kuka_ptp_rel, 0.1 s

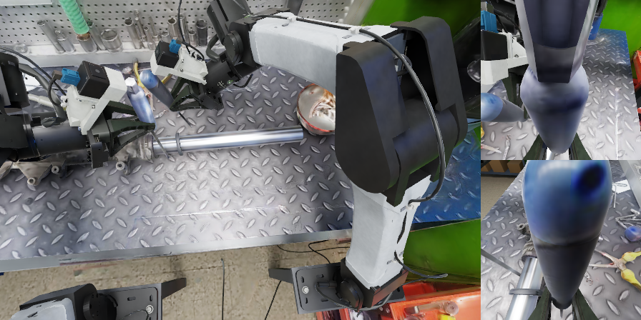R joints 23 122 91 -37 -55 -63, 372 78 106, -13 83 -54, 99 14 -2, 21. L joints 7 77 48 -34 64 61, 287 113 179, 31 -86 -40, -94 -33 -1, 21. Camera 59 0 552, 37 -8 -93, -10 -99 5

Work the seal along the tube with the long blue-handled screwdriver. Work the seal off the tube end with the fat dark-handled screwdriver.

R: PTP_REL {A1 0.16, A2 -0.06, A3 -0.29, A4 0.52, A5 -0.17, A6 0.14}
R: GRIP(0.0)
L: PTP_REL {A1 0.05, A2 0.08, A3 0.17, A4 -0.20, A5 0.03, A6 0.13}
L: GRIP(0.0)
